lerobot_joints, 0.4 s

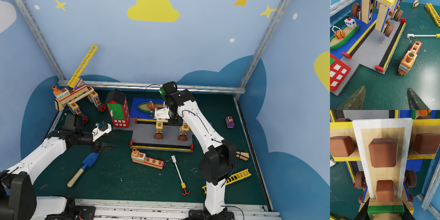R joints 29 110 113 -76 13 -61, 389 -137 203, 35 -7 -93, 94 -3 35, 31. L joints -3 77 48 -31 51 52, 289 161 151, 28 -79 -54, -94 -34 1, 61. Camera -115 -76 901, 62 -1 -78, 3 -100 3
{"right_j1.pos": 29.2, "right_j2.pos": 110.4, "right_j3.pos": 112.8, "right_j4.pos": -75.8, "right_j5.pos": 12.8, "right_j6.pos": -61.3, "right_grip.pos": 34, "left_j1.pos": -3.3, "left_j2.pos": 76.8, "left_j3.pos": 48.1, "left_j4.pos": -30.5, "left_j5.pos": 51.4, "left_j6.pos": 52.1, "left_grip.pos": 66}

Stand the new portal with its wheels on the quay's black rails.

{"right_j1.pos": 29.4, "right_j2.pos": 110.8, "right_j3.pos": 113.3, "right_j4.pos": -80.0, "right_j5.pos": 12.7, "right_j6.pos": -60.4, "right_grip.pos": 0, "left_j1.pos": -3.3, "left_j2.pos": 76.8, "left_j3.pos": 48.1, "left_j4.pos": -30.5, "left_j5.pos": 51.4, "left_j6.pos": 52.1, "left_grip.pos": 67}
